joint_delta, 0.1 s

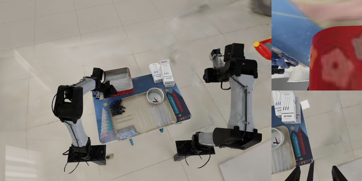R joints -12 77 97 -83 -5 -11, 279 -356 310, 46 -2 -89, -1 -100 2, 50. L joints -10 110 66 -29 35 -114, 368 145 50, 14 -61 -78, 99 16 5, 3. Camera -152 31 941, 51 -2 -86, -5 -100 -1

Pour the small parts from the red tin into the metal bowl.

R500500500500500500501 L507504492480525501497
